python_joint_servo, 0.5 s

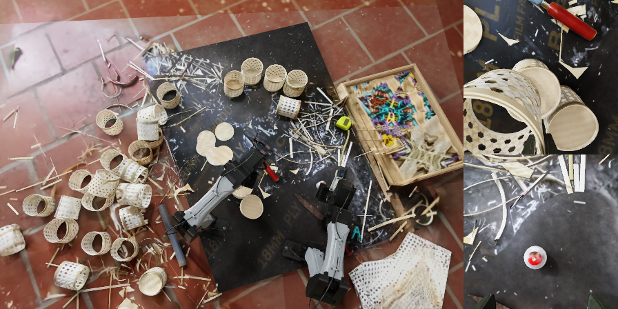R joints -1 62 47 -41 -1 0, 281 -235 146, 55 0 -83, -1 -100 -1, 71. L joints -28 75 81 -85 1 -23, 208 115 225, 17 -10 -98, -11 -99 9, 8. Camera -30 97 1423, 25 8 -96, 29 -96 0
right.servo_j([-0.023, 1.077, 0.814, -0.720, -0.013, -0.005])
right.gripper.move(0.071)
left.servo_j([-0.494, 1.312, 1.421, -1.477, 0.012, -0.396])
left.gripper.move(0.008)

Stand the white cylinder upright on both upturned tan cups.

right.gripper.move(0.070)
left.servo_j([-0.846, 1.275, 1.431, -1.502, -0.088, -0.702])
left.gripper.move(0.000)
